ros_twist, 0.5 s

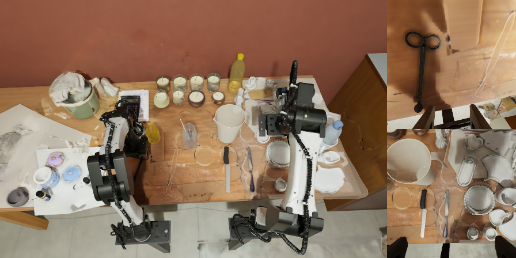R 271 -266 319, 47 -1 -88, -2 -100 0, 94. L 282 225 109, -11 -20 -97, -2 -98 20, 39. Camera -139 13 1000, 52 0 -85, -4 -100 -2

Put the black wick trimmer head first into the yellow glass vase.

right_twist: {linear: {x: 0.000, y: 0.000, z: 0.000}, angular: {x: 0.00, y: 0.00, z: 0.00}}
right_gripper: {position: 0.094}
left_twist: {linear: {x: -0.009, y: 0.022, z: -0.059}, angular: {x: 0.10, y: -0.09, z: -0.17}}
left_gripper: {position: 0.040}
